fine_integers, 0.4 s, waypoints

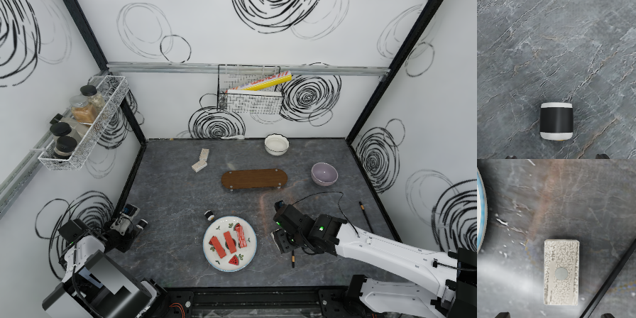R 184 -104 91, 32 16 -93, 38 -92 -3, 60. L 226 441 70, 66 -14 -74, -41 -89 -20, 50. Camera -57 67 800, 64 -2 -77, -1 -100 1
18387,-10361,9121,-29390,-5795,-5294,6012,22606,44051,6974,-28104,7272,-11177,5024

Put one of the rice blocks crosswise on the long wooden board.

18262,-10634,7805,-29687,-5944,-5246,5964,22611,43883,6724,-27716,7641,-12120,5024
